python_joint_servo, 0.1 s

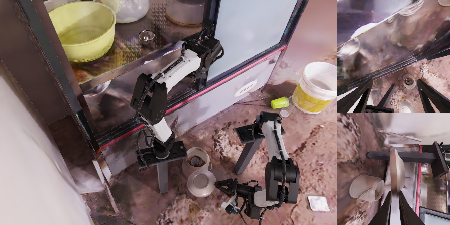R joints 158 168 67 -29 71 41, -135 -2 280, 55 80 -24, 14 20 97, 15. L joints -54 75 72 -68 -35 -41, 236 67 673, 62 12 -77, -5 -98 -20, 90. Camera -484 321 1423, 57 -15 -81, -25 -97 0
right.servo_j([2.755, 2.928, 1.176, -0.515, 1.248, 0.720])
right.gripper.move(0.015)
left.servo_j([-0.942, 1.314, 1.255, -1.180, -0.612, -0.721])
left.gripper.move(0.090)

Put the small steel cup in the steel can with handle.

right.gripper.move(0.011)
left.servo_j([-0.840, 1.272, 1.450, -1.347, -0.717, -0.781])
